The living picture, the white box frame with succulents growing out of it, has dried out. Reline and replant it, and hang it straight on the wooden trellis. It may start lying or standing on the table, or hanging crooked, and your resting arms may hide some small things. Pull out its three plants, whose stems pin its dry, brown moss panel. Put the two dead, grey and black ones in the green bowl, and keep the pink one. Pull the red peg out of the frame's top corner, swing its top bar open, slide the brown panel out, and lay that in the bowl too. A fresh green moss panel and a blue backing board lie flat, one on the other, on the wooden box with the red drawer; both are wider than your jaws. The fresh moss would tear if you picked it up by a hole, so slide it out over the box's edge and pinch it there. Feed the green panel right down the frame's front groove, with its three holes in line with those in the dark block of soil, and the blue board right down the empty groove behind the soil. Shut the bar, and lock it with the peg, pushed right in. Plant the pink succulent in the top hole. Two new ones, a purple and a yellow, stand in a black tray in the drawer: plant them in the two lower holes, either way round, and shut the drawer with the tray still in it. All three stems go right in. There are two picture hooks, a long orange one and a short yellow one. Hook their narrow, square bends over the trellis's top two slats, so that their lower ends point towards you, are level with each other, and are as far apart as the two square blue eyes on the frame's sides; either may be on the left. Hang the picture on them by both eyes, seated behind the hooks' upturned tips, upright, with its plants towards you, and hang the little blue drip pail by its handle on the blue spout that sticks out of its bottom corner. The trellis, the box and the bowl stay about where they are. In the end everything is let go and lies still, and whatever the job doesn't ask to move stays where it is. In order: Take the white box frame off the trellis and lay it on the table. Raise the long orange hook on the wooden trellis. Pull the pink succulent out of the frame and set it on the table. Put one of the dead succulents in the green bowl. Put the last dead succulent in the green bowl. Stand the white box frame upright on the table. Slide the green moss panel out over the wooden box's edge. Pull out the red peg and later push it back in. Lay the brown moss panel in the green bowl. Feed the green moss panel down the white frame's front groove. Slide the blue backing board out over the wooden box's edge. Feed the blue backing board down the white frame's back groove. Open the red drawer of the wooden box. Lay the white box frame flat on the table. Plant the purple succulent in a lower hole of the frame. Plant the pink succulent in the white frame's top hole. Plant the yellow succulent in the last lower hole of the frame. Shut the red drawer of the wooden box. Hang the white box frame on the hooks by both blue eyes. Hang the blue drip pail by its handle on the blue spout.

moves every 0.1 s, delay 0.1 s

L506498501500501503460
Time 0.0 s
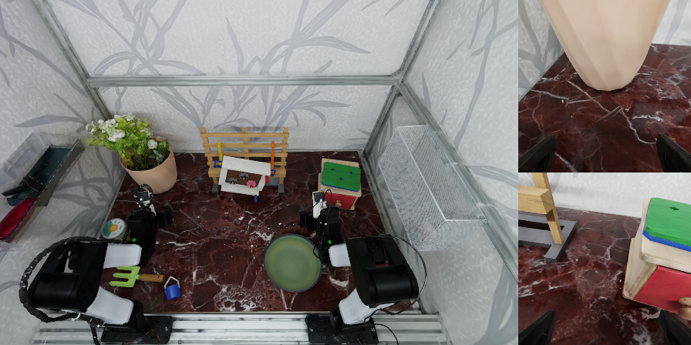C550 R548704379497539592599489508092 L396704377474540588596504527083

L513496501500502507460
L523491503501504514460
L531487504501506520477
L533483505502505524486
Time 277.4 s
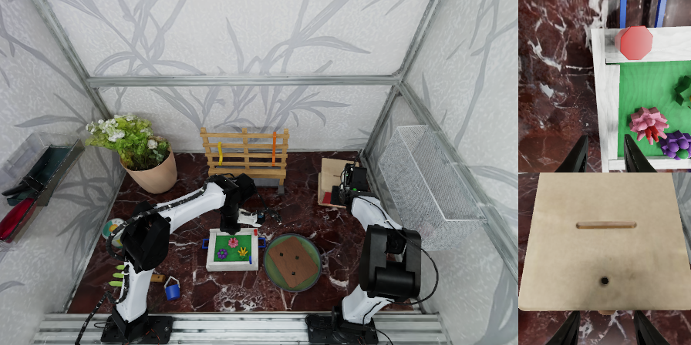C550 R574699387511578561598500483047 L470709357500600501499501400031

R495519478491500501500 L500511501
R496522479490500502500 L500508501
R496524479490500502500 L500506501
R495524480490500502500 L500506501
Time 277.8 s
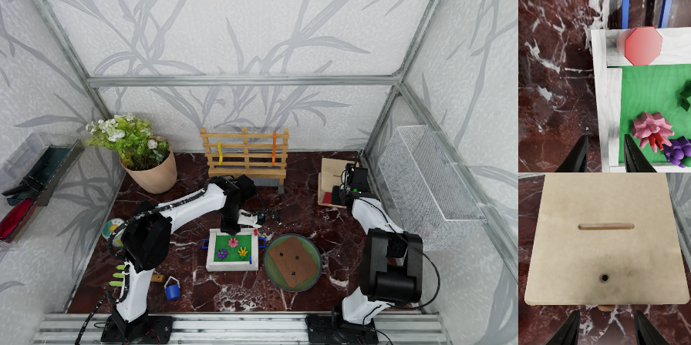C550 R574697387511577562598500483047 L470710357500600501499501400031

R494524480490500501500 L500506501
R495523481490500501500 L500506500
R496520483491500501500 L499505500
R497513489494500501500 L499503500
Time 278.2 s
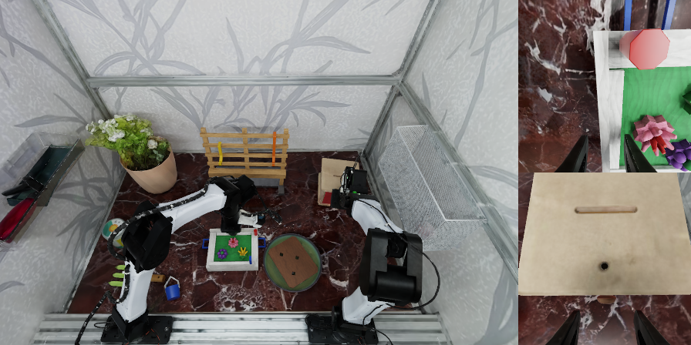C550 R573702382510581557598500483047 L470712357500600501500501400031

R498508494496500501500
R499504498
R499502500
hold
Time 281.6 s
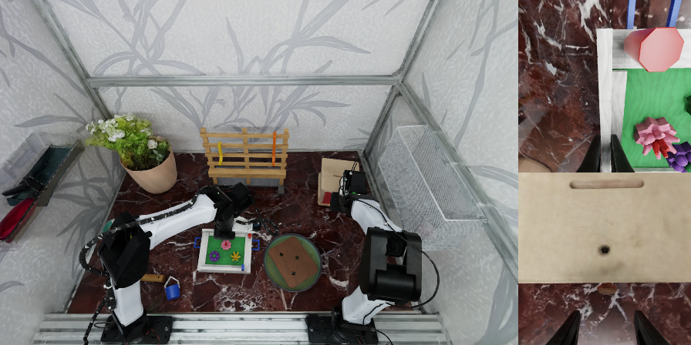C550 R573703381510583555598500483047 L465702353495597523496523403007

L511449530536498493494
L512447533537498493494
L512444534538498492494
L512441539540497492494
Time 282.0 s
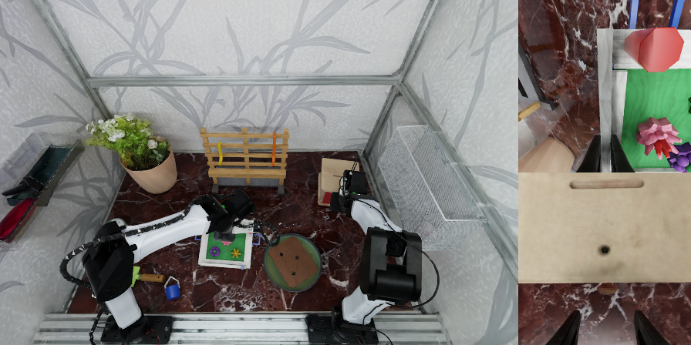C550 R573703381510583555598500483047 L467697355497589546492545411007

L512439542541497492494
L511436543542497492494
L510434543543496491494
L510431543544496491494
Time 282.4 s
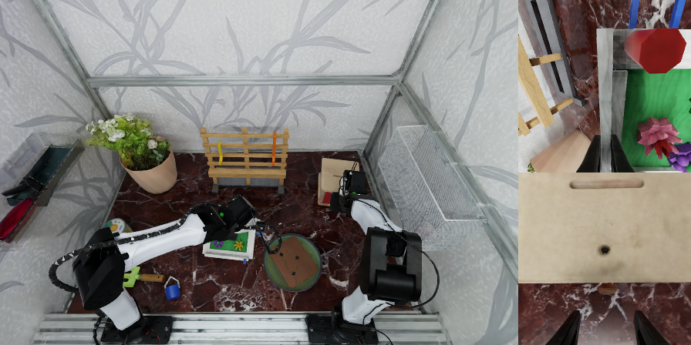C550 R573703381510583555598500483047 L471691362500573569489568428007

L508436537537495491494
L508433536537494490494
L509429539539494490494
L509433533534495489494
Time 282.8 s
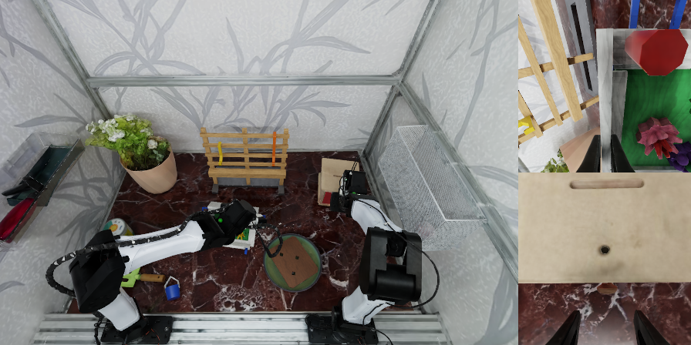C550 R573703381510583555598500483047 L472687368501556583486582445007

L512428535536495488494
L516426539538496487494
L513433534533495487494
L514432536534495486494
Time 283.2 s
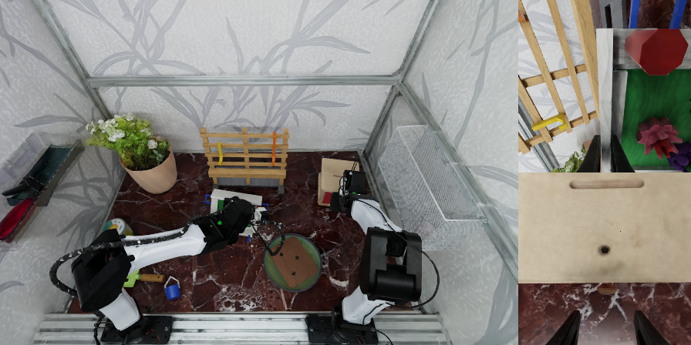C550 R573703381510583555598500483047 L477682375504539592484591462007

L512432533532495486494
L509432531531495485494
L505433528528494484494
L501432524525494483494
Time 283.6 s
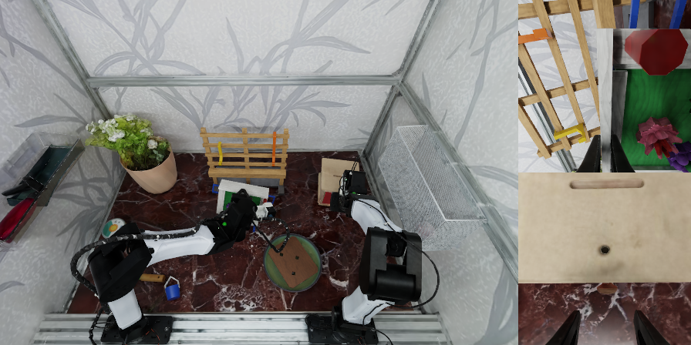C550 R573703381510583555598500483047 L481680380506527596482595474007

L500432521524494483494
L499434518522494483494
L500434517521494482494
L500433517521495482494
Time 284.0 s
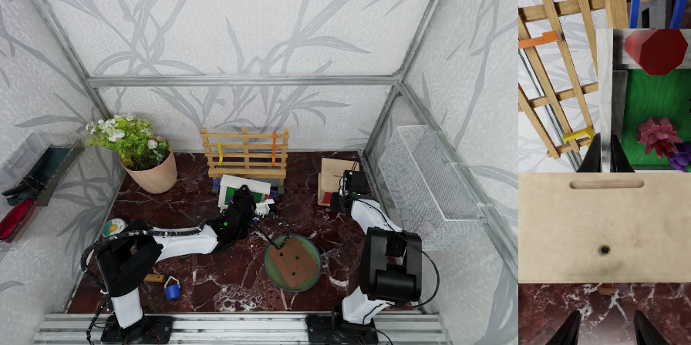C550 R573703381510583555598500483047 L482679383506521598481596480007

L501432518521495481494
L501431518521495481494
L500431516520495480494
L498432513519495480494
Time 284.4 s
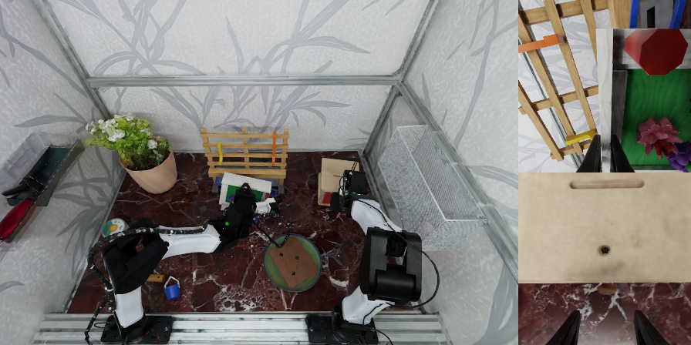C550 R573703381510583555598500483047 L483679385506518598480597484007

L497433511518495480494
L496434511517495480494
L496435511517495481494
L497439509516496481494
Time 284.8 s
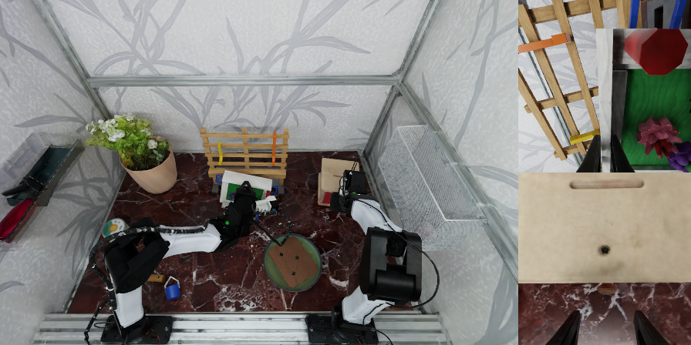C550 R573703381510583555598500483047 L483675387505514599483598487007

L498449505514497483494
L499462501511499487494
L500472498508501490494
L501478498506501492494
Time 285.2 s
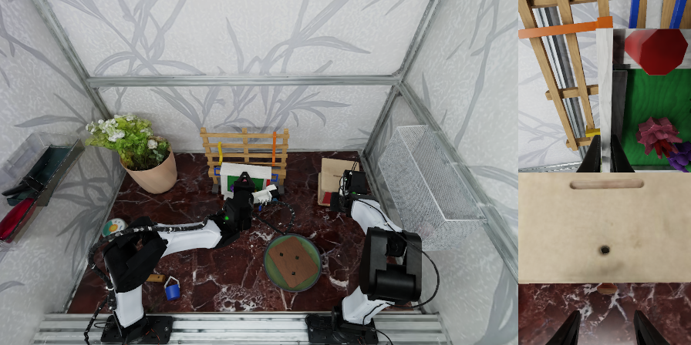C550 R573703381510583555598500483047 L482667389502506600492600495007

L501482498504502494494
L501487498503502496494
L502493499502502498494
L502499500
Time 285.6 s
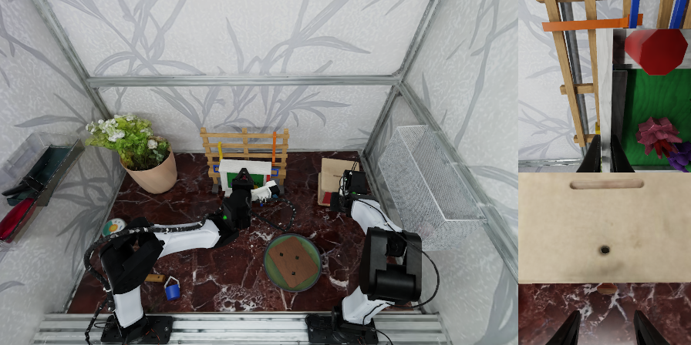C550 R573703381510583555598500483047 L482662388502501600498600499007

L503504500
L502506500
L502506500
L502506500
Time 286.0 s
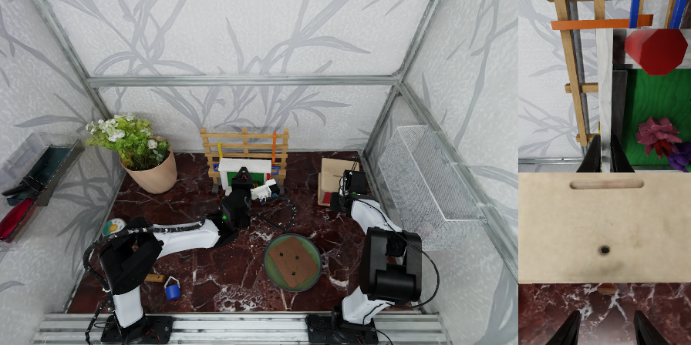C550 R573703381510583555598500483047 L482661388503500600499600500007

L501506500
L501506500
L500505500
L500506500
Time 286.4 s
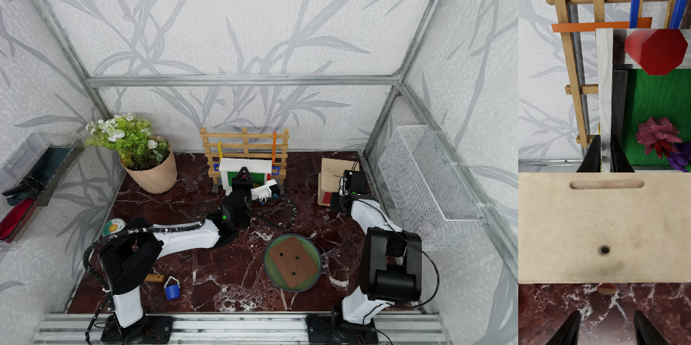C550 R573703381510583555598500483047 L482661388503500600498600500007

L500505500
L499506503499499500494
L499507506500498499494
L499507508501498498494
L499507510502497498494
L499508512503497497494
L500506510503497497494
L501503507502498497494
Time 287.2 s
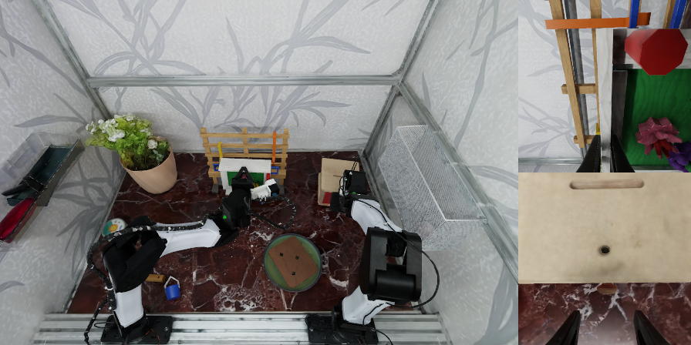C550 R573703381510583555598500483047 L482664390502500600499600501007

L501499505502498497494
L501497504502499497494
L501497504502499498494
L501498504502499498494
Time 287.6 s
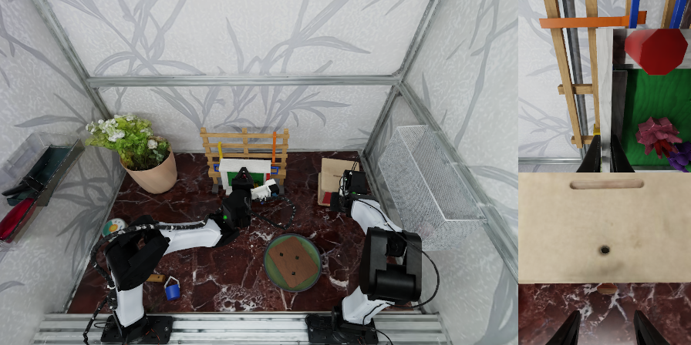C550 R573703381510583555598500483047 L482664390502499600499600501007

L501499504
L501500503
L500501502
hold
